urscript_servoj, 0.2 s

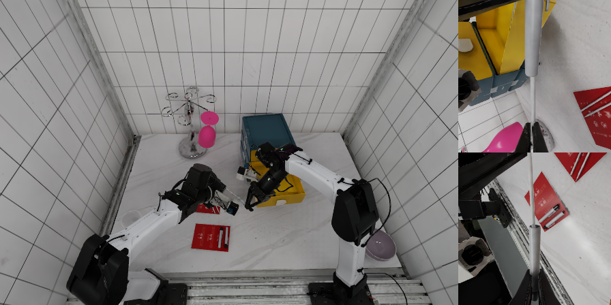R joints 32 113 97 -75 -45 -8, 251 -5 170, -39 59 -71, 49 -52 -70, 9. L joints -30 76 49 -13 9 97, 323 87 173, 57 -51 -64, -48 42 -77, 2. Camera -125 73 906, 64 -1 -77, -1 -100 1
servoj([0.5576, 1.9680, 1.6929, -1.3080, -0.7860, -0.1427]) # right
rq_move(230) # right
servoj([-0.5165, 1.3312, 0.8546, -0.2191, 0.1542, 1.6941]) # left
rq_move(249) # left

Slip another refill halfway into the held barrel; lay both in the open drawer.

rq_move(255) # right
servoj([-0.5456, 1.3288, 0.8472, -0.2064, 0.1446, 1.6921]) # left
rq_move(255) # left
